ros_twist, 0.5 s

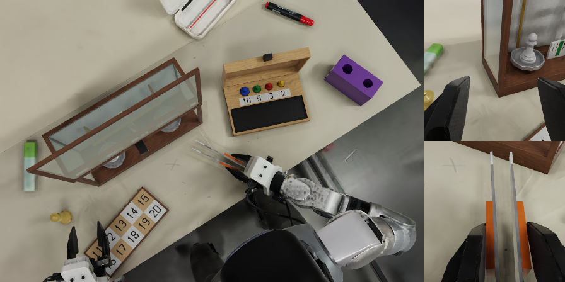R 220 -76 33, 80 46 -38, 51 -86 2, 26. L 260 250 131, 91 -34 -21, -35 -94 1, 46. Camera 151 26 952, 15 -10 -98, -54 -84 0

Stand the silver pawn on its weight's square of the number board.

right_twist: {linear: {x: 0.015, y: -0.123, z: 0.014}, angular: {x: 0.01, y: -0.03, z: -0.63}}
right_gripper: {position: 0.024}
left_twist: {linear: {x: 0.000, y: 0.000, z: 0.000}, angular: {x: 0.00, y: 0.00, z: 0.00}}
left_gripper: {position: 0.046}
